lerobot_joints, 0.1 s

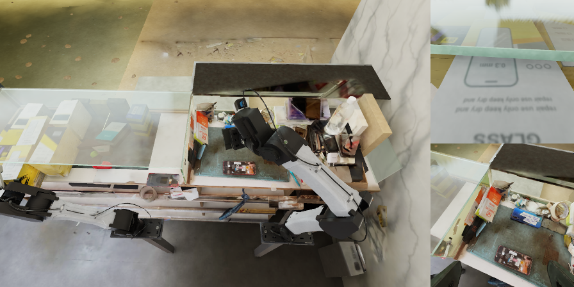R joints 52 77 97 -64 24 21, 260 -87 353, 73 26 -63, 35 -94 1, 91. L joints 88 145 124 -51 65 71, 168 838 100, 91 11 -40, 11 -99 -2, 78. Camera -178 -28 940, 54 2 -84, 3 -100 -1
{"right_j1.pos": 52.1, "right_j2.pos": 77.2, "right_j3.pos": 96.7, "right_j4.pos": -63.6, "right_j5.pos": 24.0, "right_j6.pos": 21.0, "right_grip.pos": 99, "left_j1.pos": 88.1, "left_j2.pos": 144.6, "left_j3.pos": 124.3, "left_j4.pos": -51.3, "left_j5.pos": 64.6, "left_j6.pos": 71.0, "left_grip.pos": 84}

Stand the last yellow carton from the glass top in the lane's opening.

{"right_j1.pos": 52.1, "right_j2.pos": 77.2, "right_j3.pos": 96.7, "right_j4.pos": -63.6, "right_j5.pos": 24.0, "right_j6.pos": 21.0, "right_grip.pos": 100, "left_j1.pos": 85.9, "left_j2.pos": 146.9, "left_j3.pos": 123.8, "left_j4.pos": -52.1, "left_j5.pos": 68.8, "left_j6.pos": 71.1, "left_grip.pos": 40}
